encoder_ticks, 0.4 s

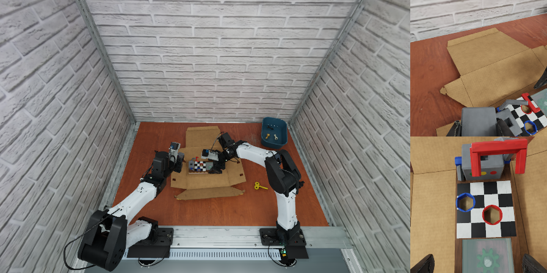R joints 33 119 84 -33 -32 -48, 343 27 64, -3 62 -78, 100 -2 -6, 85. L joints -16 66 29 10 4 2, 343 190 163, 84 -31 -45, -35 -94 0, 30. Camera -124 64 901, 63 -1 -78, 0 -100 1
2423,3403,3008,1673,1683,1497,85,1871,2794,2381,2162,2094,2076,30

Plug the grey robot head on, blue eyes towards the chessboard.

2383,3239,2879,1692,1759,1625,85,1642,2895,2400,2206,1707,1865,24
